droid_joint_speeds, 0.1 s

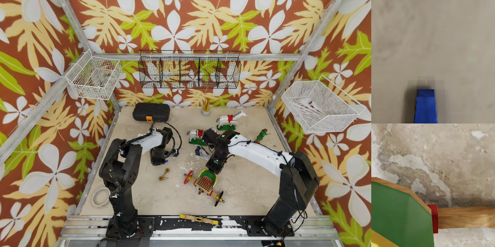R joints 40 103 79 -67 -14 -14, 220 -67 84, -18 16 -97, 79 -57 -24, 4. L joints -20 111 72 -60 -12 54, 296 232 14, -9 26 -96, -97 -25 3, 16. Camera -50 65 799, 63 0 -78, 0 -100 0

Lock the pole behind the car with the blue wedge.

[0.00, 0.00, 0.00, 0.00, 0.00, 0.00, 1.00, 0.00, 0.00, -0.01, 0.00, 0.00, 0.01, 1.00]
